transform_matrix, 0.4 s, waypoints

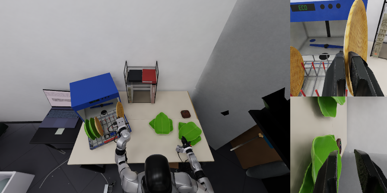R 300 -271 98, 97 12 -23, 24 -3 97, 22. L 406 253 282, 90 42 -10, 42 -91 -4, 6. Camera -46 71 1051, 65 -3 -76, -4 -100 1
right matrix: -0.110 0.237 0.965 0.300 0.993 -0.025 0.119 -0.271 0.053 0.971 -0.233 0.098; gripper: 0.022
left matrix: 0.103 0.418 0.903 0.406 0.008 -0.908 0.420 0.253 0.995 -0.035 -0.097 0.282; gripper: 0.006

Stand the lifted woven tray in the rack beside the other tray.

right matrix: -0.008 0.579 0.816 0.256 0.995 0.084 -0.049 -0.350 -0.097 0.811 -0.577 0.082; gripper: 0.024
left matrix: 0.072 0.745 0.663 0.361 -0.171 -0.645 0.744 0.362 0.983 -0.167 0.081 0.292; gripper: 0.000
